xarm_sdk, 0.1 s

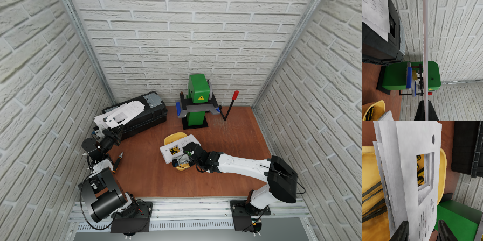R 273 30 135, 63 39 -67, 61 29 74, 33. L 357 373 255, 89 -46 2, -3 -2 100, 2. Camera -105 83 900, 62 -3 -79, -2 -100 3
right.set_servo_cartesian([273.1, 30.3, 134.5, 132.4, -3.1, 118.8])
right.set_gripper_position(304)
left.set_servo_cartesian([356.7, 373.3, 254.8, 89.0, -1.5, 62.7])
left.set_gripper_position(19)

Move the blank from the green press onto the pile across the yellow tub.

right.set_servo_cartesian([267.1, 16.0, 105.0, 146.3, -0.8, 118.4])
right.set_gripper_position(315)
left.set_servo_cartesian([316.2, 293.1, 273.4, 89.8, 0.1, 55.1])
left.set_gripper_position(0)
